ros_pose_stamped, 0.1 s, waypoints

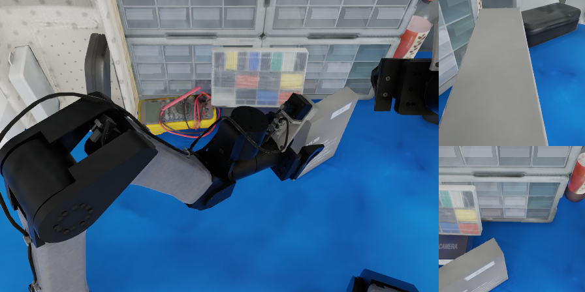R 273 -274 317, 84 1 -55, 0 -100 -1, 92. L 304 -166 133, 51 -82 -26, -85 -53 0, 62. Camera -126 3 704, 58 -1 -81, -1 -100 1
right_pose: {position: {x: 0.2730, y: -0.2737, z: 0.3174}, orientation: {x: -0.879, y: 0.005, z: -0.476, w: 0.006}}
right_gripper: {position: 0.0920}
left_pose: {position: {x: 0.3043, y: -0.1657, z: 0.1331}, orientation: {x: 0.695, y: -0.386, z: 0.532, w: 0.292}}
left_gripper: {position: 0.0625}

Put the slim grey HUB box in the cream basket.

right_pose: {position: {x: 0.2730, y: -0.2737, z: 0.3177}, orientation: {x: -0.879, y: 0.004, z: -0.477, w: 0.006}}
left_pose: {position: {x: 0.3153, y: -0.1745, z: 0.1183}, orientation: {x: 0.714, y: -0.382, z: 0.516, w: 0.277}}
left_gripper: {position: 0.0631}
